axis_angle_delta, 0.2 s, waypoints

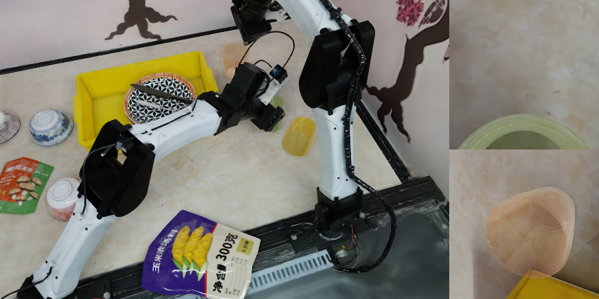R 502 -252 186, 39 5 -92, -92 -9 -39, 45. L 330 -280 70, 30 -73 -61, -92 -39 1, 71. Camera -112 -12 711, 48 -15 -87, -29 -96 0

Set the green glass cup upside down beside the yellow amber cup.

right position: 0.0 0.0 -0.1; rotation: -0.68 0.73 0.06 0.2; gripper: 4.6
left position: 0.2 0.2 -0.6; rotation: 0.77 -0.33 0.55 1.2; gripper: 3.0
